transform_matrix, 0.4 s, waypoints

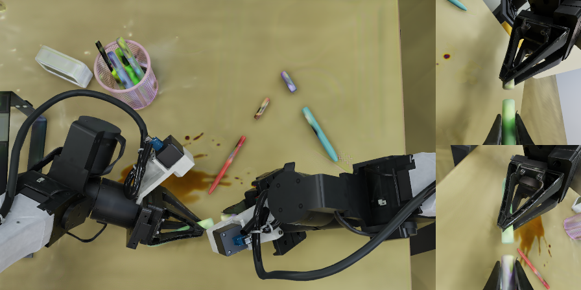R 123 4 103, 27 72 -64, 93 -3 36, 14. L 129 62 100, -50 -76 -42, -66 2 75, 13. Camera 5 2 873, 28 -1 -96, -32 -94 -8
right matrix: -0.243 0.933 0.266 0.123 0.690 -0.027 0.723 0.004 0.682 0.359 -0.637 0.103; gripper: 0.014
left matrix: 0.565 -0.658 -0.498 0.129 -0.648 0.019 -0.761 0.062 0.510 0.753 -0.416 0.100; gripper: 0.013

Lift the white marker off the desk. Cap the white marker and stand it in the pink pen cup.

right matrix: -0.242 0.933 0.266 0.122 0.691 -0.027 0.722 0.004 0.681 0.359 -0.638 0.103; gripper: 0.000
left matrix: 0.566 -0.657 -0.498 0.129 -0.648 0.018 -0.761 0.058 0.509 0.754 -0.416 0.100; gripper: 0.000
